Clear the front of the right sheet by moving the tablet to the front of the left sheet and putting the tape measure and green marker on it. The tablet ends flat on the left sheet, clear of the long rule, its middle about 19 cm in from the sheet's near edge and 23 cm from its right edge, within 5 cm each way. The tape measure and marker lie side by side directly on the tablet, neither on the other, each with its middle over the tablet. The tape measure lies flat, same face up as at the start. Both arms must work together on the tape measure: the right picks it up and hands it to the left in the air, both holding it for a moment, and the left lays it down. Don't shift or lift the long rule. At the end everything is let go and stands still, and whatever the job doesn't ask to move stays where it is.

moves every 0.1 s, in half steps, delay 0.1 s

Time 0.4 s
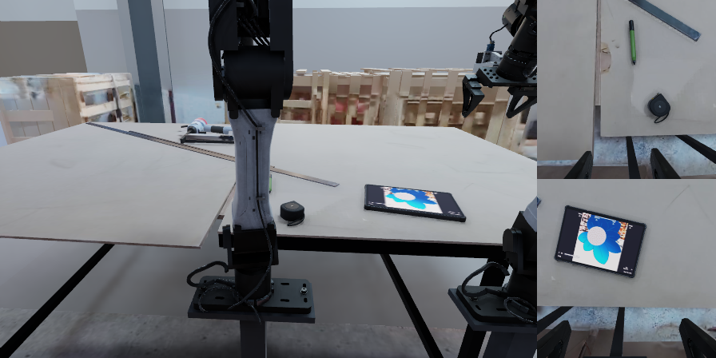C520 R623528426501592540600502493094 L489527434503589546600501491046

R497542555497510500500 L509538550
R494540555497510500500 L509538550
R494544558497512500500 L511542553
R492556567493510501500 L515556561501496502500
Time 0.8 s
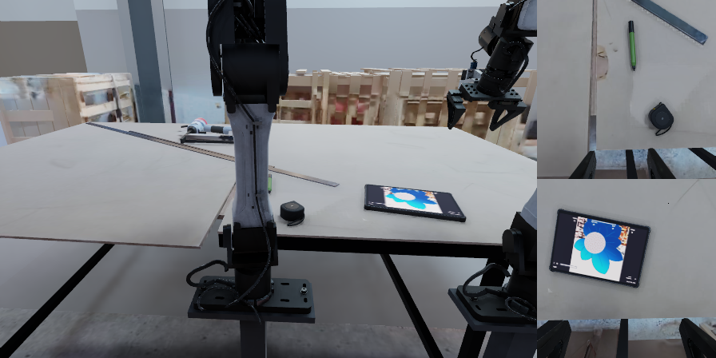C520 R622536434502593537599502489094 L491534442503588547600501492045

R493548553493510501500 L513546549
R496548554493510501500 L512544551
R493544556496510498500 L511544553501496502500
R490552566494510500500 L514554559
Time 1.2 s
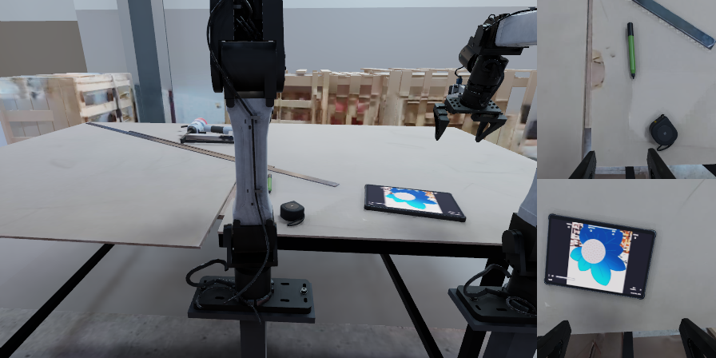C520 R621544441503595532599502485094 L493541448503589546600501492045

R493538556497508500500 L512548548
R494536558497510500500 L512550545
R494534561499510498500 L513548549500496500500
R490542572497510500500 L517556559
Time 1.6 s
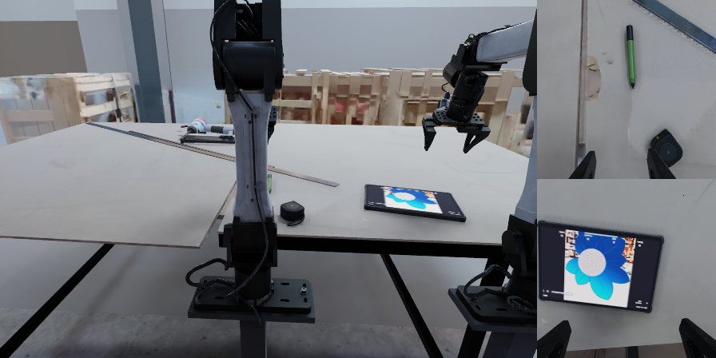C520 R620553451503596527598502481094 L495550457502589545600501493045

R490538556496508498500 L513548546
R491542555494508500500 L513546546
R490542556494508500500 L514542551
R489548567494510500500 L517554559501498502500
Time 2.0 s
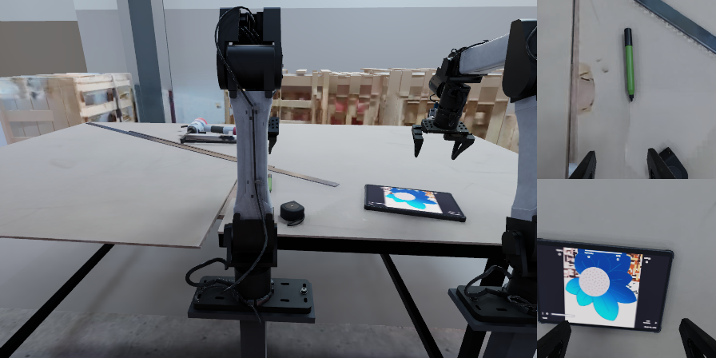C520 R619560459504597524598502479094 L496558463502590543600501493045

R490542550494508500500 L515548548
R491546547492508499500 L514544551
R490546550492508499500 L515536561504496502500
R488552560490510501500 L518540571504496502500
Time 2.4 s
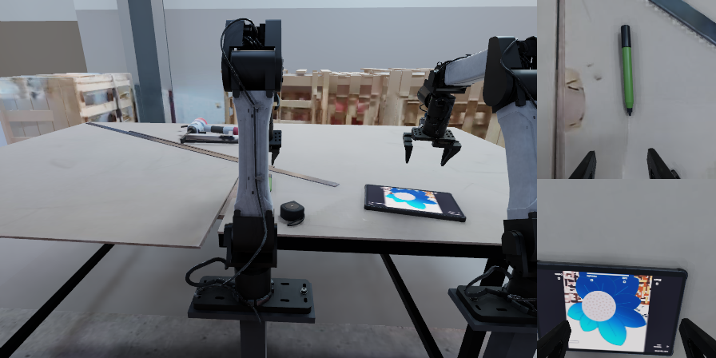C520 R617568470504597522597502475094 L499569470502591541600501493045

R486566554484510500500 L519546568
R486572546482510500500 L517544559
R488558529484508500500 L512528545
R490558516486506499500 L507510533
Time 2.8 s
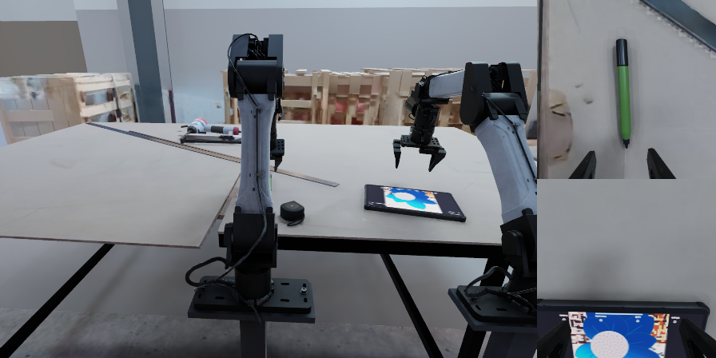C520 R616577480504598519596502471094 L501577477502592540600501494045

R491554505486506499500 L505498522
R492550506489504499500 L505492515
R494550502490504498500 L505494512
R493546495490502498500 L503496510
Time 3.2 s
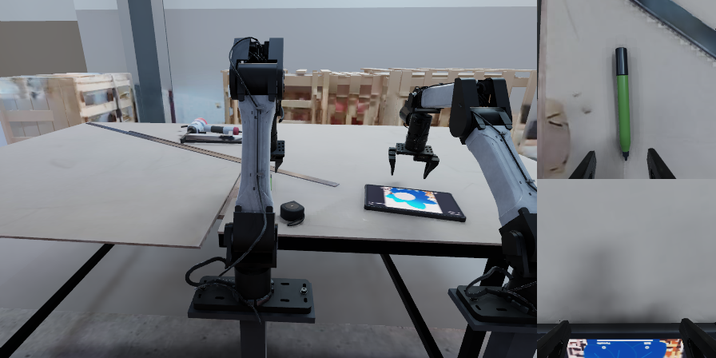C520 R615585483503599515595501469094 L501578480501591541600501494045

R495540497493502498500 L505496509
R495538497495500497500 L504498507
R495538494493500498500
R495542491490500498500 L500504500
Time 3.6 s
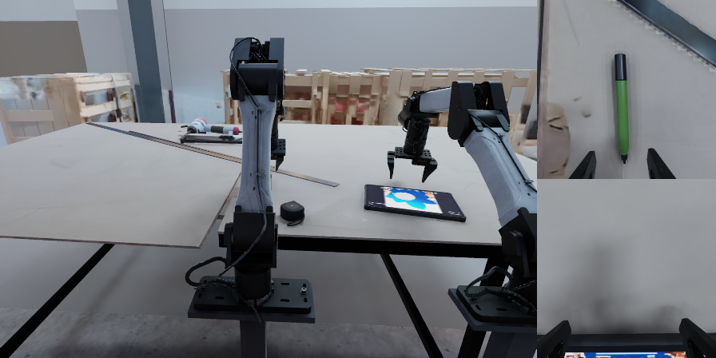C520 R615588484504599515595501468094 L502577481501591542600502494045

R495540491493500498500
R495542491493500498500
R495538491493500498500
R495526494
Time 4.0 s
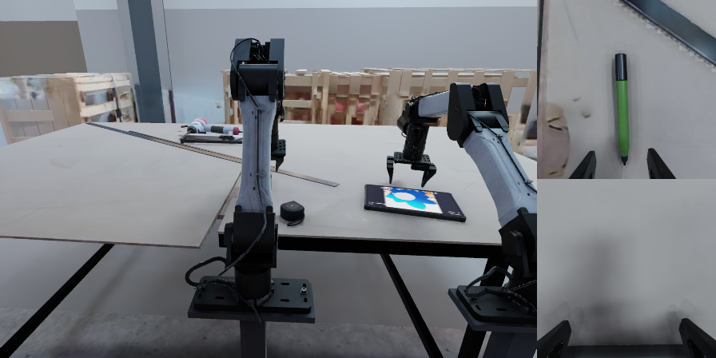C520 R615592484504599514595501468094 L502577481501591542600502495045

R495520494
R495522491493500498500
R495522488493500498500
R495522488493500498500
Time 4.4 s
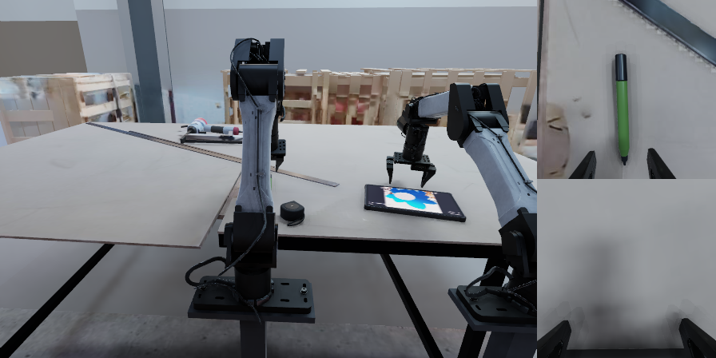C520 R615592484504599515595501468094 L502577481501591542600502495045

R495520488493500498500
R498514491
R500508494
R502504496
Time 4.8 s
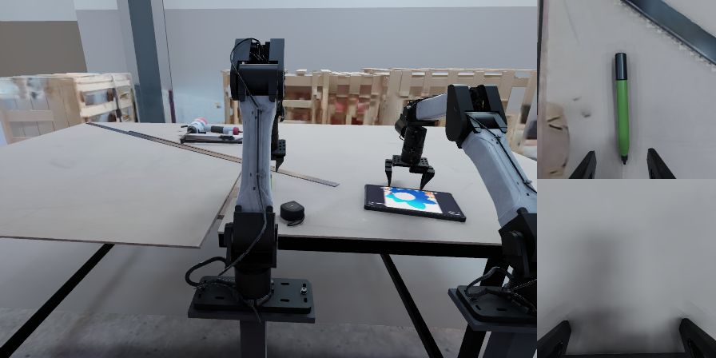C520 R614594483504599513595500469094 L502577481501591542600502495045

R502504496
R502504496
R502504496
R502504496
R502504496
R502504496
R502504496
R502504499
R502502499
R502502499
R497488487
R492472475498500501500
R487474464
R484474453494500502500
R481474453
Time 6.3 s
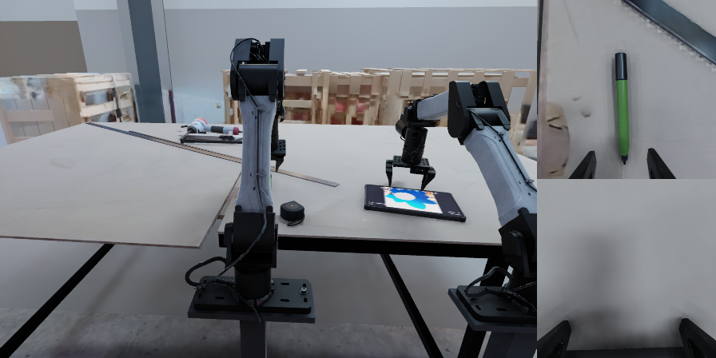C520 R614594481505599513594500467094 L502577481501591542600502495045

R479474460
R478474461
R475476458498496504500
R472476455498494504500
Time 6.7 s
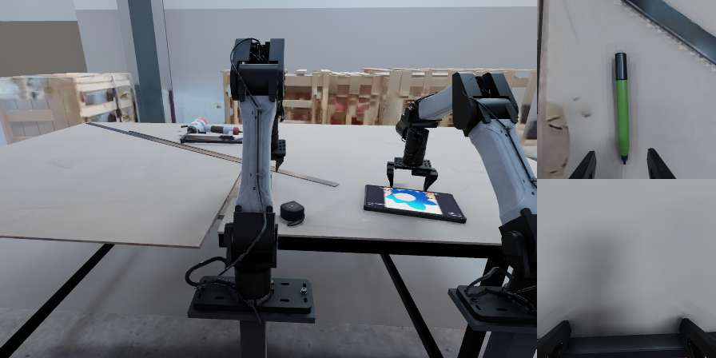C520 R613593475506599512594498467094 L502577481501591542600502495045

R471476454498492504500
R467476449497490505500
R466478448497488505500
R464478439498486507500
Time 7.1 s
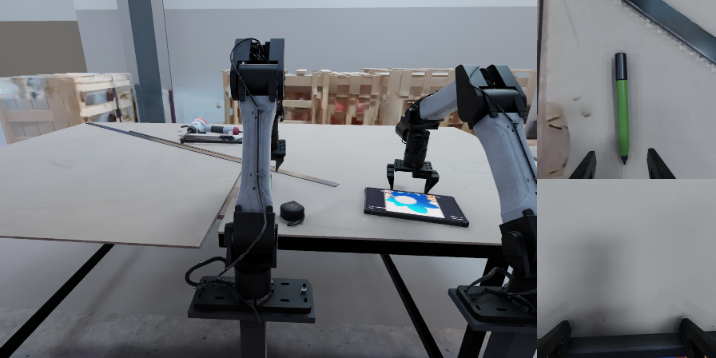C520 R611593470506599513595498468094 L502577481501591542600502495045

R461480433498486507500
R462480430498484507500
R462480437497484505500
R471478457498488507500
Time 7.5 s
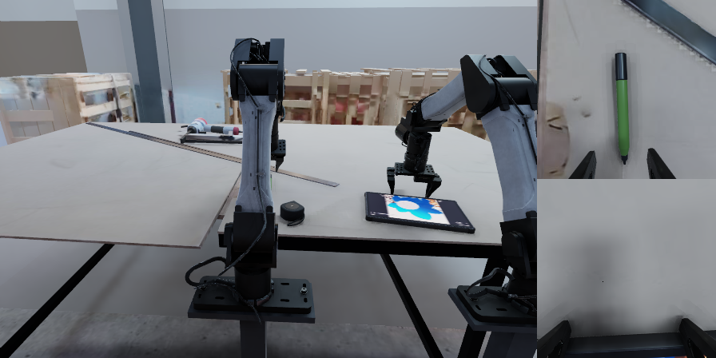C520 R609593462506599513596498471094 L502577481501591542600502495045

R477478473498490507500
R486460496498492507500
R493440511498492507500
R513418518498492507500
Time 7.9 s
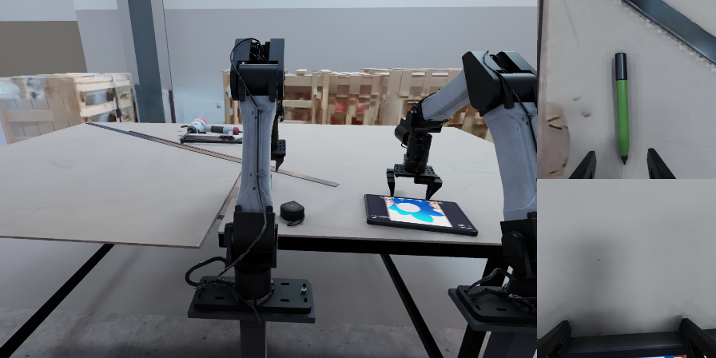C520 R607592459506599511596497473094 L502577481501591542600502495045

R533410527501494507500
R544416523504496507500
R562434505502496506500
R568450487501494507500
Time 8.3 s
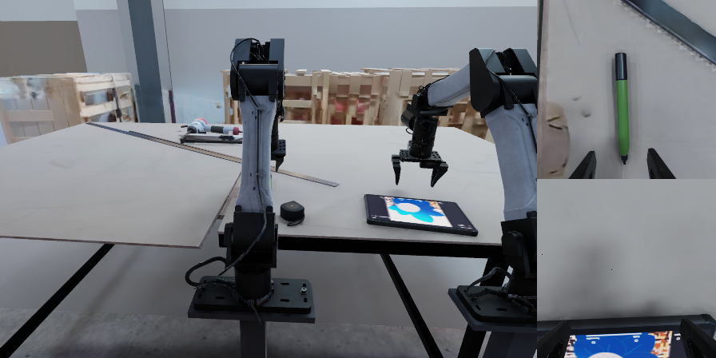C520 R613582463506599511596497474094 L502577481501591542600502495045

R568458481502492506500
R571454482505492506500
R571450482510492505500
R567448480512492505500
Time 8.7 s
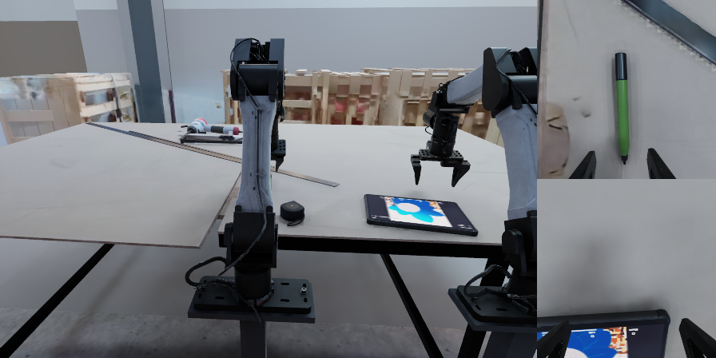C520 R628582459506600505596496473094 L502577481501591542600502495045

R568442479515492505500 L500514513
R571434482517492504500 L502526527
R569432486518490503500 L503538537
R566434485517490504500 L503550537
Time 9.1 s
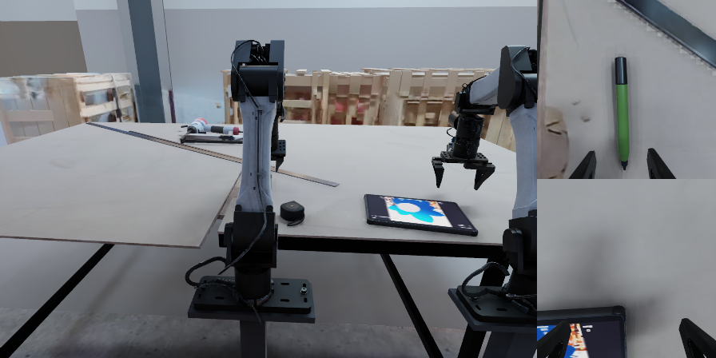C520 R640581454505600504596496472094 L502579483501591542600502495045

R558436488517490504500 L503548531
R550438491517490504500 L502540527
R541436499520490502500 L501530526
R528434508520492502500 L501520523504502499500
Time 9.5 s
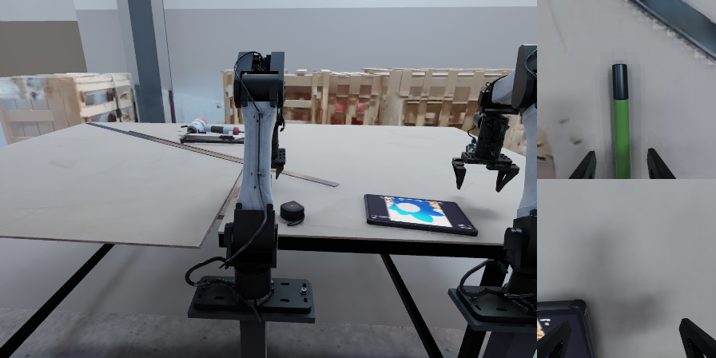C520 R651581448504600502596497473094 L502587487500592540600502495045

R522434513521492500500 L500518518
R519434516521492500500 L502516514
R517436514521494500500 L499518511
R519436513521496500500 L499518508
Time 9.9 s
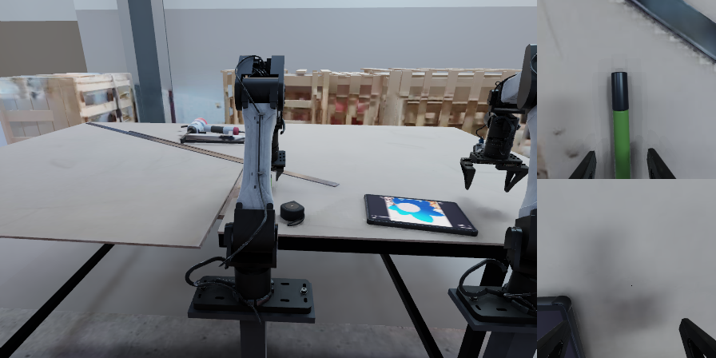C520 R655580447503600502597497475094 L502589489501591541600502495045

R517436514521496500500 L499518508
R516436515521496500500 L499518508
R516436515521494500500 L498520507
R513438518521496500500 L500518506
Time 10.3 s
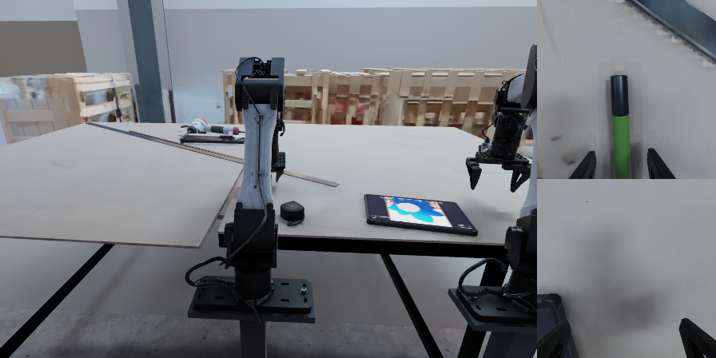C520 R658580445503600503597498475094 L502590490501591541600502495045

R507440518520496499500 L498512504
R501442520520496499500 L498510504
R500442521518496500500 L498510504
R500442521518496500500 L500510503
